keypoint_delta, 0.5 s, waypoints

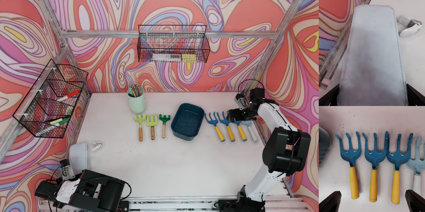R 429 764 549, -10 91 40, 99 6 11, 96. L -407 859 268, -18 70 70, 95 -6 30, 92. Camera 899, 0 77 64, 100 0 0

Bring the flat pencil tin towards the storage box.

R500499500496500499504500500 L564412522493497486565494533
